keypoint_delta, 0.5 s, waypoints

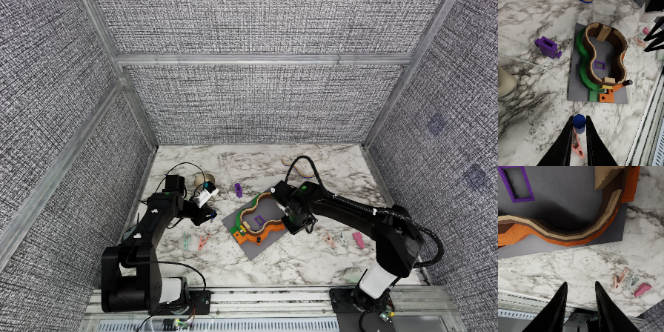R 174 789 355, 9 99 7, 85 -11 51, 36. L -140 759 399, 61 75 26, 63 -26 -73, 16. Camera 880, 0 77 64, 100 0 0

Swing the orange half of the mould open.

R451492479468496522475500529 L483498508458531495473524465
